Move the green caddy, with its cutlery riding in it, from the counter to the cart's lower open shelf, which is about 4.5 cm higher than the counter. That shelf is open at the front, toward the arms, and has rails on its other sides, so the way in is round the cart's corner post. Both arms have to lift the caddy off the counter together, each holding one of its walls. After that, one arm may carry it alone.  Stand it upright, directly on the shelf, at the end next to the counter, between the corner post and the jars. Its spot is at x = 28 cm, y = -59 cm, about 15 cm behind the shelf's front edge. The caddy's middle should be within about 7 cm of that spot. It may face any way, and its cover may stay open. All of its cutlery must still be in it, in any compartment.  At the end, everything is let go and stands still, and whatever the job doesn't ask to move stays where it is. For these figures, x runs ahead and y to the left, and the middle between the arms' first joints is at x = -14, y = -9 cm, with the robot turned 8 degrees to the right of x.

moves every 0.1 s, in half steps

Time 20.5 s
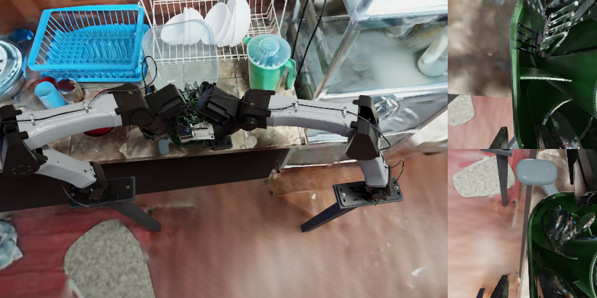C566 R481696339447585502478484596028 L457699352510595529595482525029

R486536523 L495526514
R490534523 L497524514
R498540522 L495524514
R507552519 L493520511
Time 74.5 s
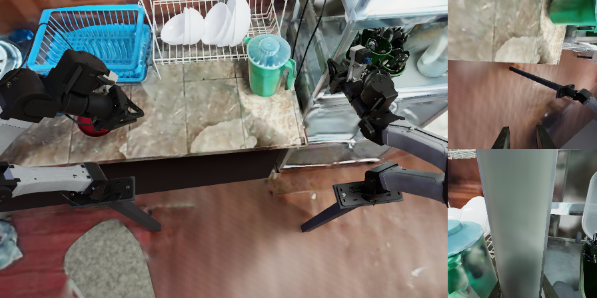C566 R581672397466502594594501533030 L447657340554581524578441522026

R513468491509506507490
R514468493511506507490
R514468493511506507490
R514470493511506507490
R514470493511506507490
R514470493511506507490
R514470493511506507490
R514470493511506507490
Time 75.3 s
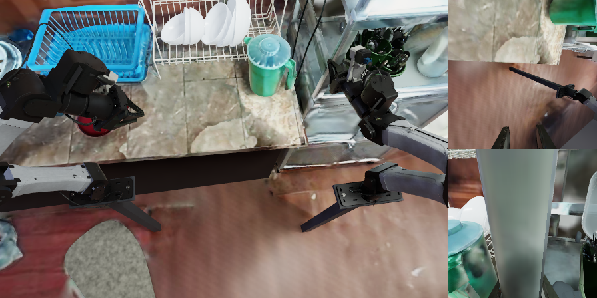C566 R581672397467502594594501533030 L447657340554581524578441522026

R514470493508506505490
R514470493508506505490
R506472494510506505540
R498476494511506507540
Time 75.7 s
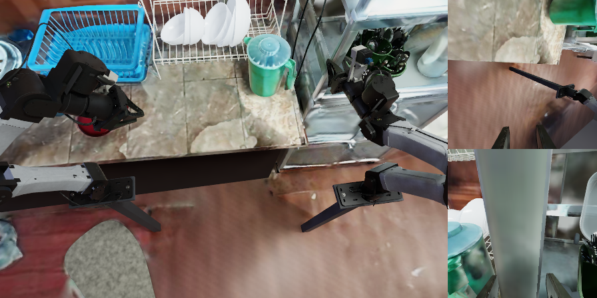C566 R582670397468499595595501532057 L447657340554581524578441522026

R498482494506504506526
R497498492
R504500472
R508500451
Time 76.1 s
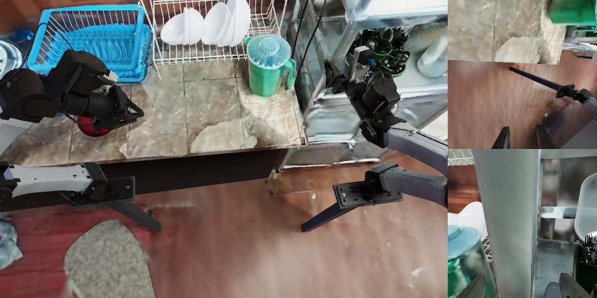C566 R583670395470499595595501530071 L447657340554581524578441522026

R505494458
R505490462
R503498466
R505496464
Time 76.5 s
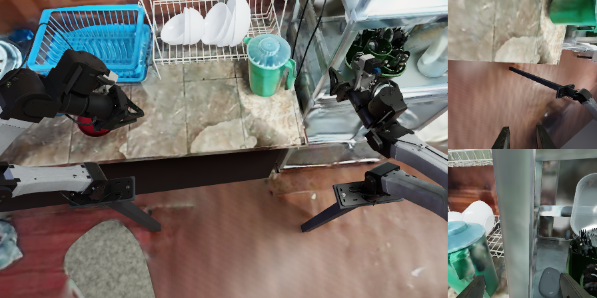C566 R585670389470498595595501530071 L447657340554581524578441522026

R504490468
R502494474
R499498482
R499498484
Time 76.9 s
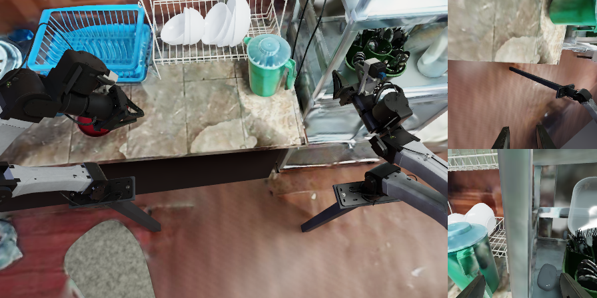C566 R586668385470497595595502530071 L447657340554581524578441522026

R499500484
R501496482
R499496480
R497496484
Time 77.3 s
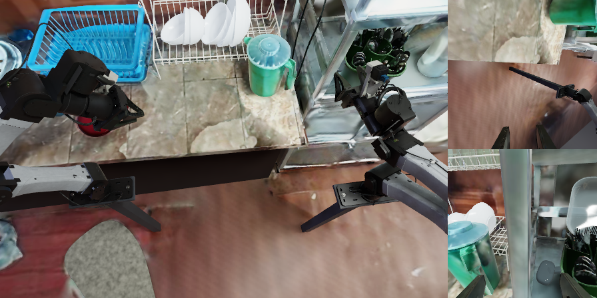C566 R587667382470497595595502530071 L447657340554581524578441522026

R497498490
R496502496
R496504496
R496504496
R496504496
R496502496
R496502496
R496502496
R496502496
R496502496
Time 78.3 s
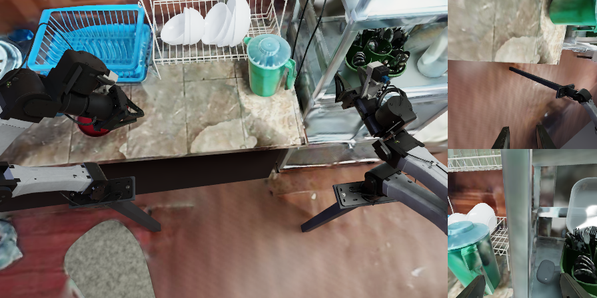C566 R587667382470497595595502530071 L447657340554581524578441522026

R496502498
hold
hold
hold
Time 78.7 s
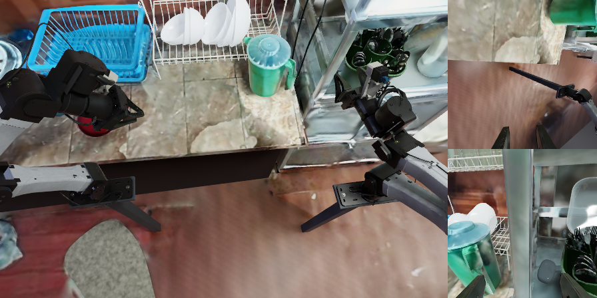C566 R586667382470497595595502530071 L447657340554581524578441522026

hold
hold
hold
hold
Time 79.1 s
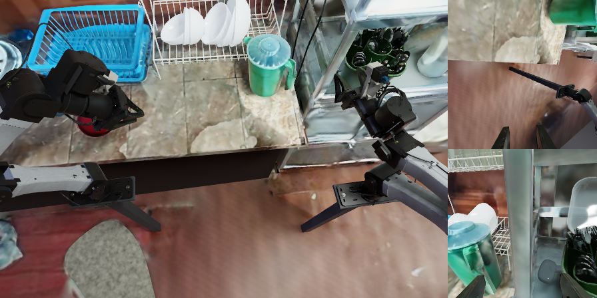C566 R586667382469497595595502531071 L447657340554581524578441522026

hold
hold
hold
hold
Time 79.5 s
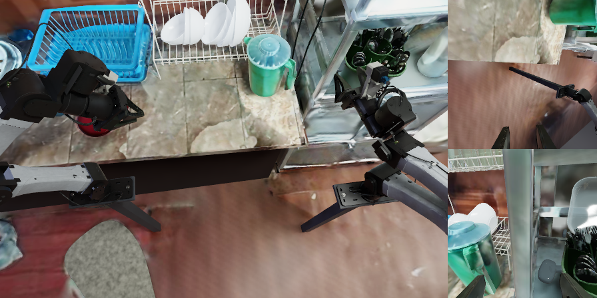C566 R586667382469497595595502531071 L447657340554581524578441522026

hold
hold
hold
hold
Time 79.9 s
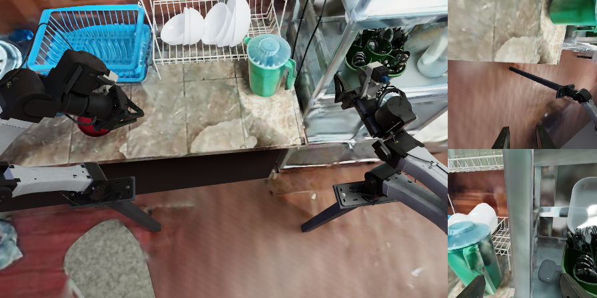C566 R586667382469497595595502531071 L447657340554581524578441522026

done
